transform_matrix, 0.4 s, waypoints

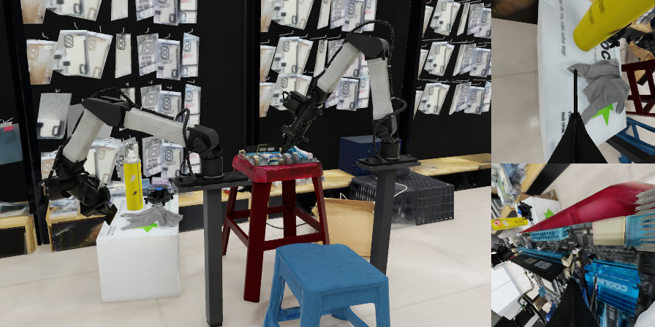R 271 -52 465, 18 50 -85, -28 -80 -53, 0. L 334 578 285, 41 -55 -73, -25 -84 48, 2. Camera -1019 617 784, 90 -36 -25, -37 -93 1
right matrix: 0.943 -0.282 0.175 0.271 -0.332 -0.800 0.500 -0.052 0.000 -0.529 -0.848 0.465; gripper: 0.000
left matrix: 0.876 -0.255 0.410 0.334 0.012 -0.837 -0.547 0.578 0.483 0.484 -0.730 0.285; gripper: 0.002

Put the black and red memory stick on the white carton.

right matrix: 0.938 -0.316 0.140 0.259 -0.345 -0.831 0.437 -0.069 -0.022 -0.459 -0.888 0.443
left matrix: 0.889 -0.236 0.393 0.325 0.039 -0.814 -0.579 0.565 0.457 0.530 -0.715 0.260; gripper: 0.000
